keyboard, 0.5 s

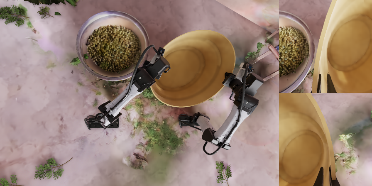R 578 932 253, 5 71 71, 93 22 -28, 8. L 175 934 297, 28 78 56, 91 -4 -41, 8. Camera 1283, 10 98 15, 99 -10 0

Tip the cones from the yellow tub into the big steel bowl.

R> d7 f57 w2 k12 j1 x8 L> d8 f59 s1 k12 j1 x8
